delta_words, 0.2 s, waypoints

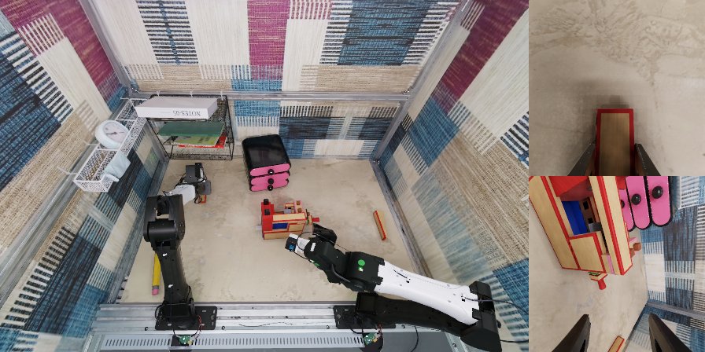R 173 717 326, -12 53 84, 18 -82 54, 53. L -291 893 645, -4 78 63, 100 0 6, 31. Camera 911, 1 78 63, 100 -1 0

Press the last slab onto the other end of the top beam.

R left 8 up 20 away 10 tipnear 5 ccw 2 tipleft 1 L up 22 away 1 tipaway 0 close 31
